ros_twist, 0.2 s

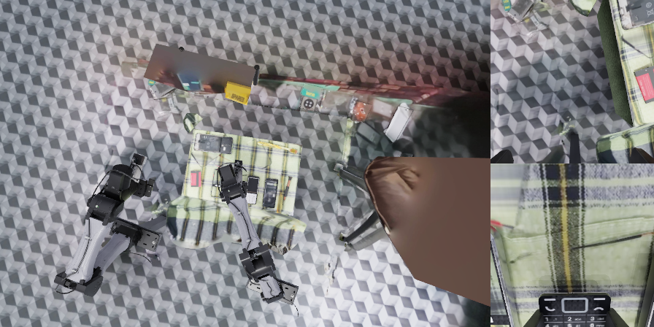R 340 -14 22, 7 3 -100, 20 -98 -1, 44. L 263 315 203, 42 0 -91, 0 -100 0, 88. Camera 380 -46 1331, 5 2 -100, 35 -94 0

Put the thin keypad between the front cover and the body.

right_twist: {linear: {x: -0.001, y: 0.000, z: 0.002}, angular: {x: 0.00, y: 0.00, z: 0.00}}
right_gripper: {position: 0.041}
left_twist: {linear: {x: 0.000, y: 0.000, z: 0.000}, angular: {x: 0.00, y: 0.00, z: 0.00}}
left_gripper: {position: 0.089}
